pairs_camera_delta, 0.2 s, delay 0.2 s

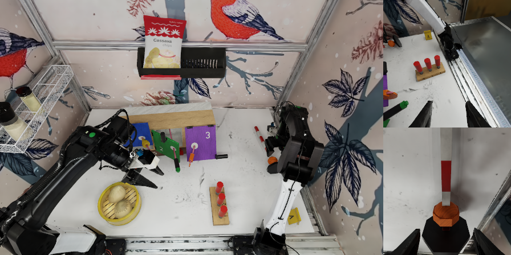R 397 125 934, 0 76 66, 99 -7 8, 65. L -108 161 614, 80 55 22, -33 72 -61, 39. Camera 883, 2 -63 -77

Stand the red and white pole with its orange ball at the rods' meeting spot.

R: position x=+0 y=+12 z=+9 rotation rx=-3.0 ry=+0.2 rz=-0.2 grip=+1 | L: position x=+0 y=+0 z=+0 rotation rx=+0.0 ry=+0.1 rz=+0.0 grip=+1
